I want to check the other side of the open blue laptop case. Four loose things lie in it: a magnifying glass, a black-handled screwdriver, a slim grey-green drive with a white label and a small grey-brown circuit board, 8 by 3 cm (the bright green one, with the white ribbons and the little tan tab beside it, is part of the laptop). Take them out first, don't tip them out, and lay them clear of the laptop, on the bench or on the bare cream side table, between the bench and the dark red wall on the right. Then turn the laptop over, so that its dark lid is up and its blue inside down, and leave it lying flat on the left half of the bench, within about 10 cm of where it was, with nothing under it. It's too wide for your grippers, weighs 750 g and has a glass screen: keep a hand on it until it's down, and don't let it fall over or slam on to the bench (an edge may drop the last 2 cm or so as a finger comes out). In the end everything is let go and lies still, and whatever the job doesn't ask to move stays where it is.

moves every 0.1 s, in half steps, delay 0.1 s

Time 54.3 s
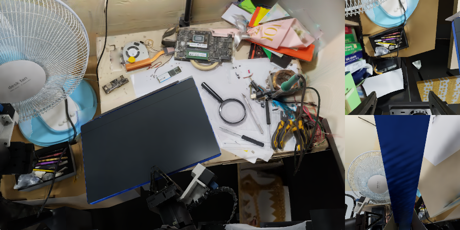C569 R490668280458523588531594490009 L413669284499599514600500505074

R494504497
R494504497
R496502498
hold
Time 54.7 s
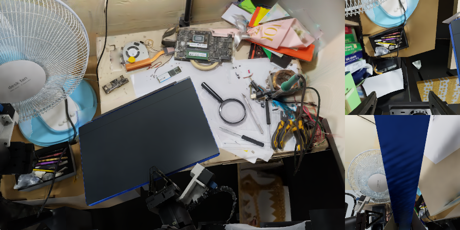C569 R489669280456524587531594490009 L413669284499599514600500505074

hold
hold
R498496500
R498494500
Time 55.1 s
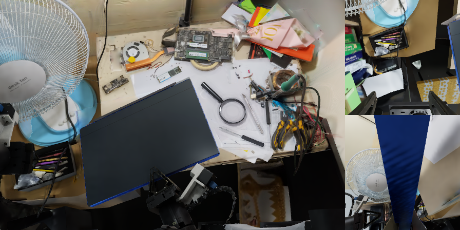C569 R490669279456525587533594490009 L413669284499599514600500505074

R496494499
R496494501
R498494502
R500496502
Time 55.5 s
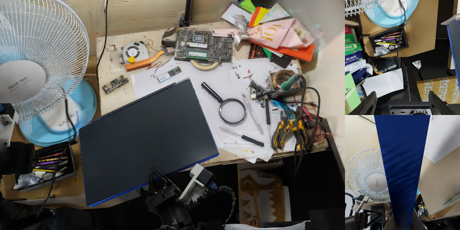C569 R489669279456525587532594489009 L413669284499599514600500505074

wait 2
R502526500501504510491
R504552501499508520491
R508578501499510526491
R520588501501512526491
